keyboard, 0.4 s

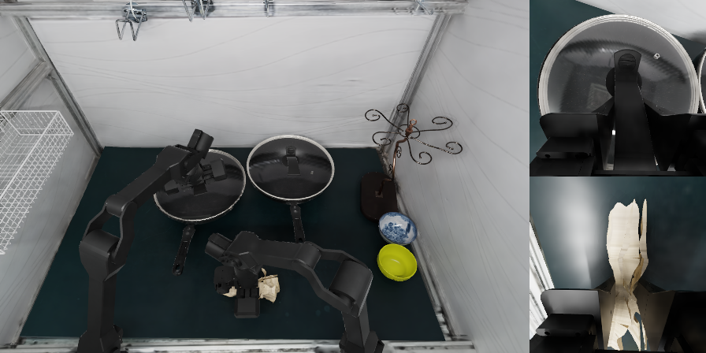R -39 864 314, 2 100 -1, -1 1 100, 16. L -208 751 616, -6 88 47, 95 -9 29, 24. Camera 890, 0 76 65, 100 0 0

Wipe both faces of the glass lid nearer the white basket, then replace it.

R> f1 z46 L> a1 r1 z38
